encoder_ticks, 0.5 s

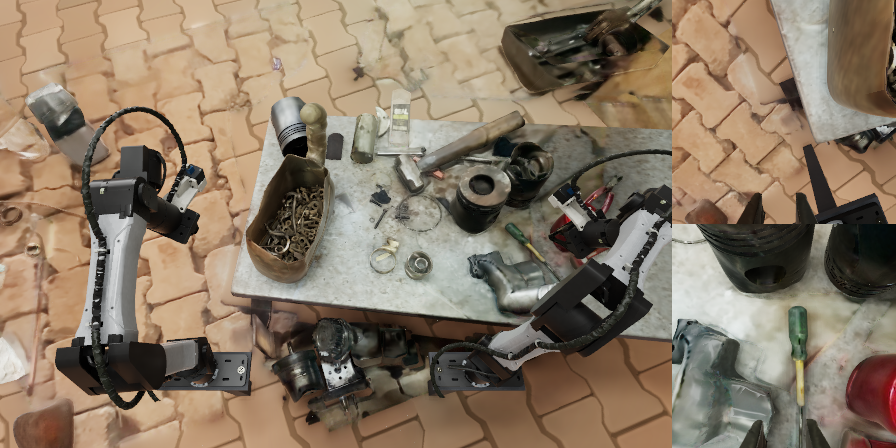R joints -47 94 82 -72 -28 -80, 270 -492 140, 41 25 -88, 56 -83 2, 24. L joints 5 76 84 -83 7 28, 254 316 209, 28 -10 -96, -40 -91 -2, 20. Camera -123 6 951, 46 0 -89, 0 -100 0
1509,3114,2981,1227,1729,1135,24,2106,2909,3007,1104,2131,2367,20

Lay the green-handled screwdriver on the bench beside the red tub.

1507,3096,3005,1171,1733,1132,25,2106,2909,3007,1104,2131,2367,20
